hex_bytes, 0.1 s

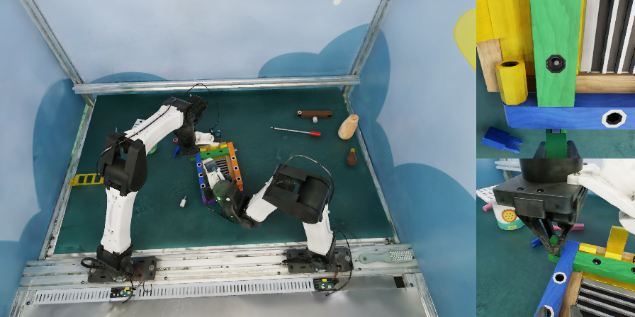R -106 849 481, -52 24 82, 84 1 54, 15. L -168 871 572, 1 100 1, 23 1 -97, 13. Camera 946, 0 84 54, 100 0 0

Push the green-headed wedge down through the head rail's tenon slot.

8448357D07FD81F7FED6B7F77E57BD81B80A800B92
